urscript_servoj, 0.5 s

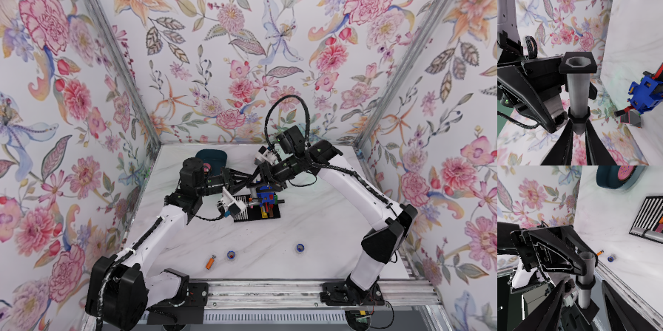R joints 38 102 110 -65 -44 36, 252 45 313, -13 79 -61, 20 -58 -79, 51. L joints -18 70 49 9 54 105, 286 67 309, 30 -95 -12, 6 14 -99, 17. Camera -124 71 882, 63 -1 -77, 0 -100 1
servoj([0.6683, 1.7885, 1.9183, -1.1302, -0.7637, 0.6307]) # right
rq_move(116) # right
servoj([-0.3185, 1.2188, 0.8574, 0.1628, 0.9497, 1.8375]) # left
rq_move(209) # left

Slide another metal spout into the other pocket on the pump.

servoj([0.6683, 1.7885, 1.9125, -1.1296, -0.7623, 0.6321]) # right
rq_move(224) # right
rq_move(255) # left
